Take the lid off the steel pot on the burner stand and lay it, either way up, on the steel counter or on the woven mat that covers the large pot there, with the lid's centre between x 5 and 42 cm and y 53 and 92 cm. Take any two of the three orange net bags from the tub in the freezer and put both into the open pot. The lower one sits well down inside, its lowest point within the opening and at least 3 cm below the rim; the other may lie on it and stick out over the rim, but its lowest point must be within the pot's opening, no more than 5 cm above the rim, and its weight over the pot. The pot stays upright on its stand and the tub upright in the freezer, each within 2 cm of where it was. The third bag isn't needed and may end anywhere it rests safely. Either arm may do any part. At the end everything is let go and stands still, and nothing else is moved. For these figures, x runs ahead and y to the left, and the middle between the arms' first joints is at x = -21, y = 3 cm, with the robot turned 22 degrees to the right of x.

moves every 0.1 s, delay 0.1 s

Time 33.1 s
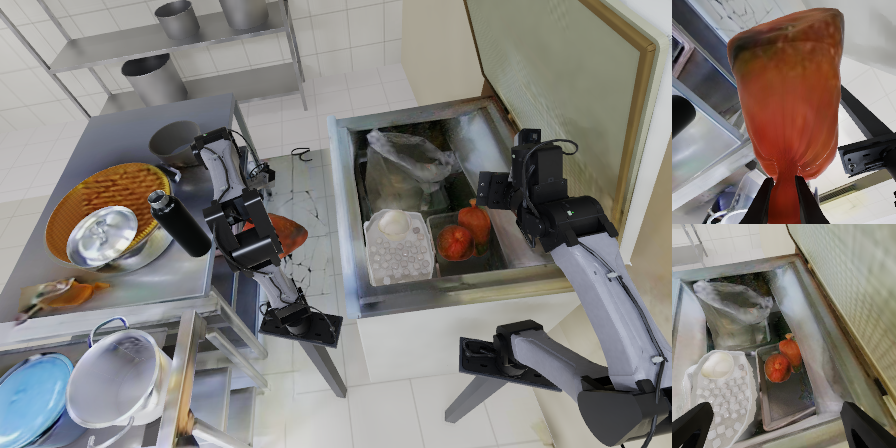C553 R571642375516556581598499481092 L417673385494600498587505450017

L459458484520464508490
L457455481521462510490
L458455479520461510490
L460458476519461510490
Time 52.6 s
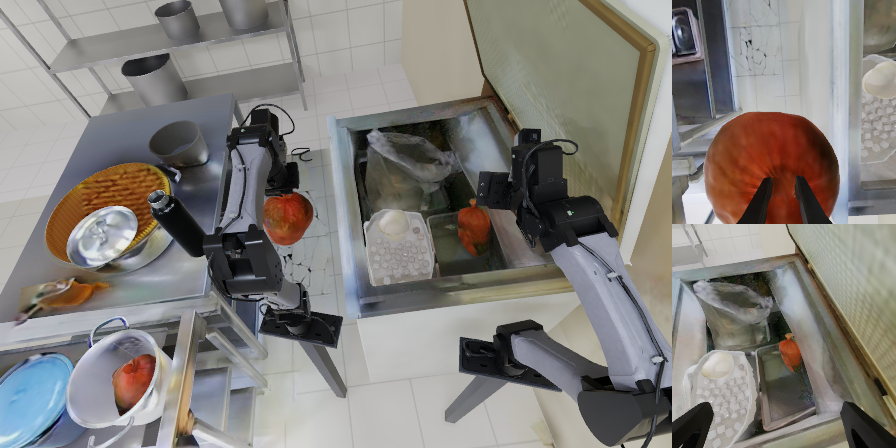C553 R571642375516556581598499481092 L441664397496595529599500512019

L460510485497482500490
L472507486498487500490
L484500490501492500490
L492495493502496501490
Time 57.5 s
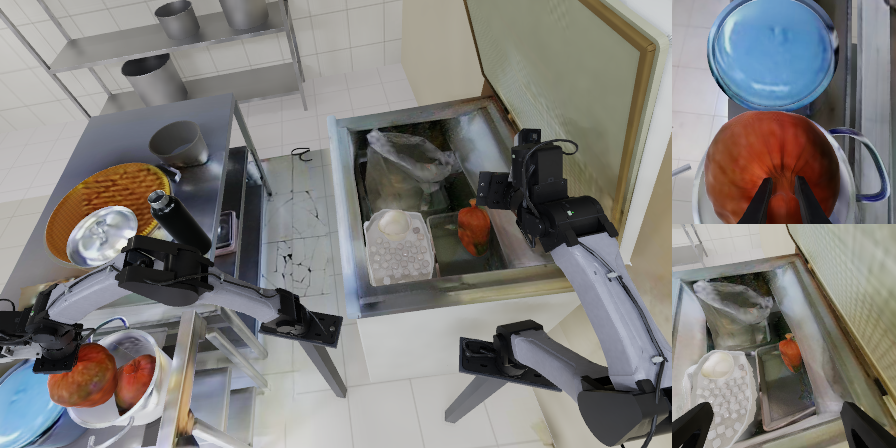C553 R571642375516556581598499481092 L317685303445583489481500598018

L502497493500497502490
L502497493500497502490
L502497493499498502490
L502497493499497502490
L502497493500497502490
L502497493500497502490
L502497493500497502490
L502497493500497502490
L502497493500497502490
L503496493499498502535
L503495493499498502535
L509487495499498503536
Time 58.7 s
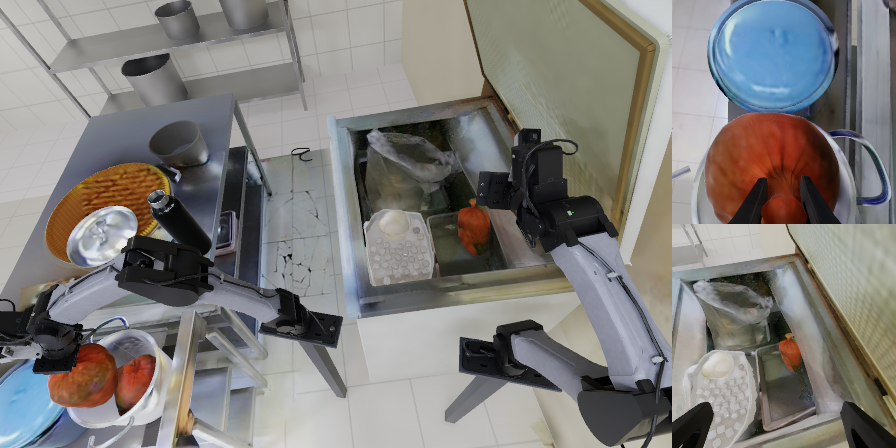C553 R571642375516556581598499481092 L316685302443581489480500598051

L516480498499498502511
L527460502499499506526
L534440505498499510521
L547432508498499512520
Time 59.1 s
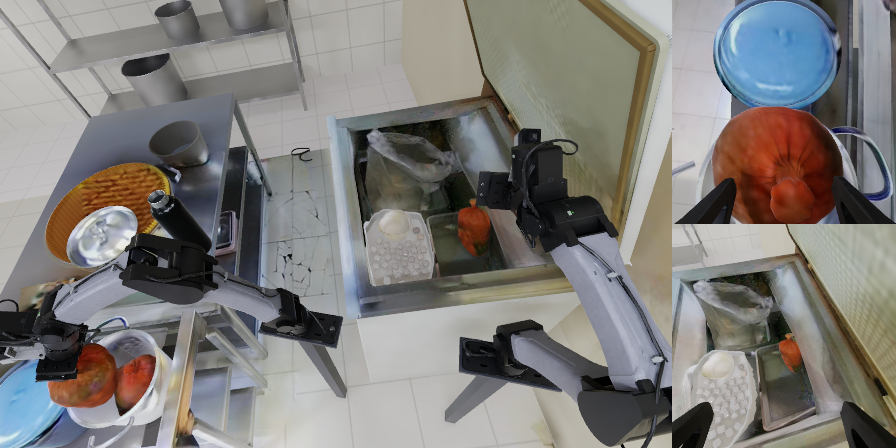C553 R571642375516556581598499481092 L320683302442581488480500598077

L554433510497499512510
L557457511499499507506
L555478511499499503500
L544496509
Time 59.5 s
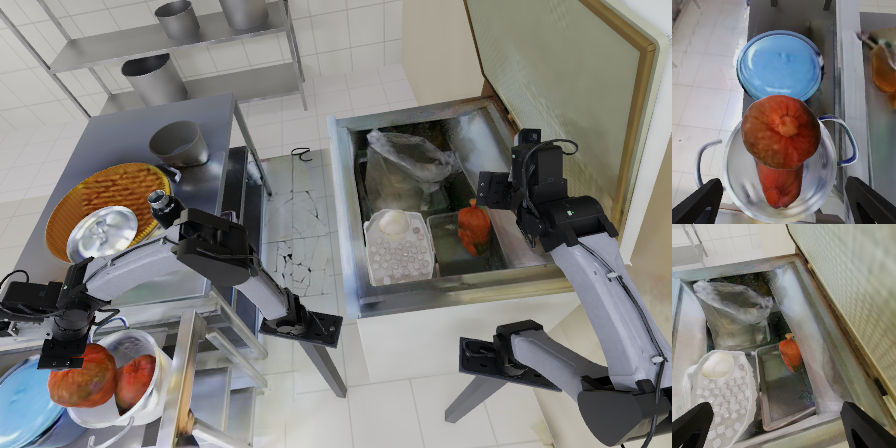C553 R571642375516556581598499481092 L336664305432572486479500598092

L535503507
L522500504
L514497503
L509495502
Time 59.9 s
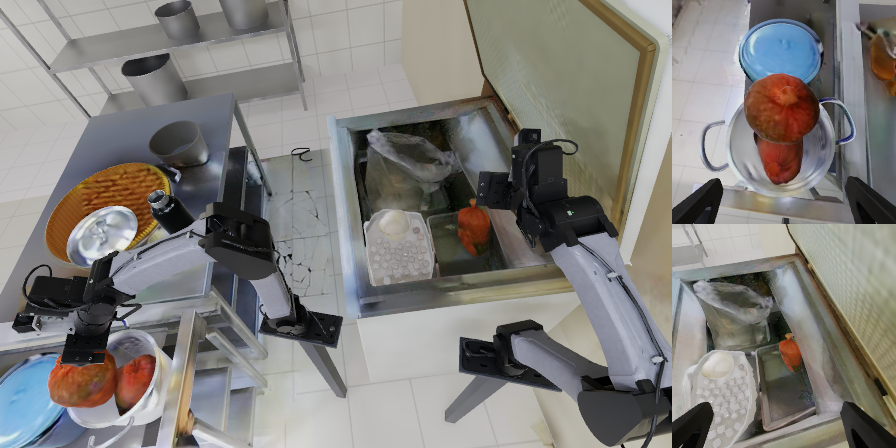C553 R571642375516556581598499481092 L344665307433573486479500598092

L509495502
L509496502
L509496502
L509496502
L509495502
L509495502
L508496502
L507498502
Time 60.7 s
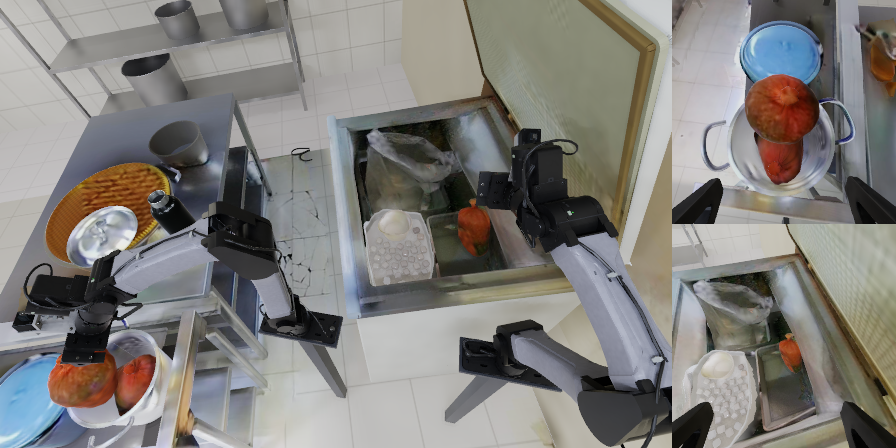C553 R571642375516556581598499481092 L345664307432572485479500598092

L507499502
L507499502
L507499502
L507499502
L507500502
L506501502
L504503502
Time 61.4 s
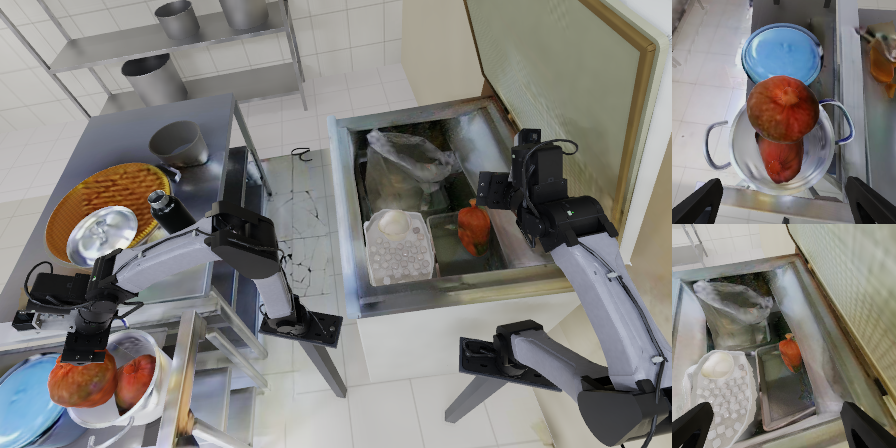C553 R571642375516556581598499481092 L346663307432571485478500598092

L503504501
L503503501
L503503501
L503503501
L502503501
L502503501
L502503502
L502503502
L502503501
L503503501
L503503501
L502503501
L502503501
L502503501
L502503501
L502503501
L502503501
L502502501
L502502501
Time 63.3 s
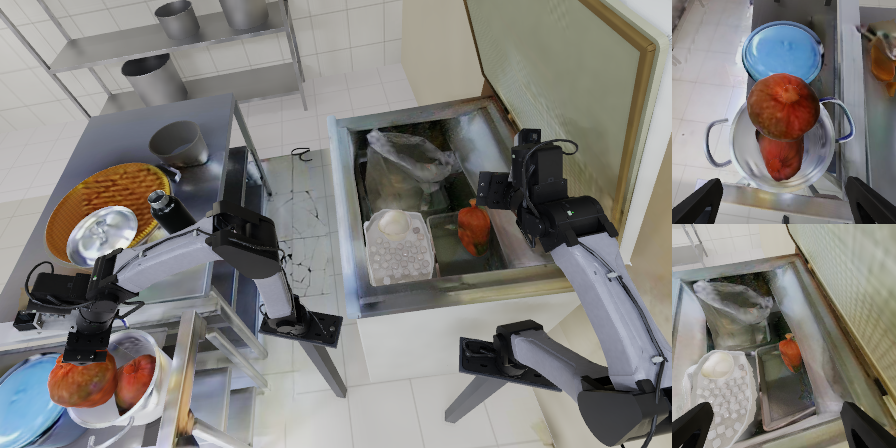C553 R571642375516556581598499481092 L346663307433572485478500598092

L501501501
hold
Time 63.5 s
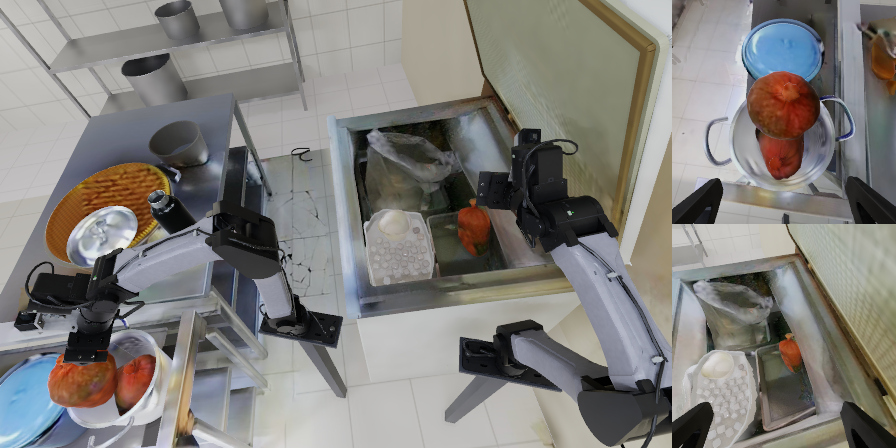C553 R571642375516556581598499481092 L346663307433573485478500598092

done
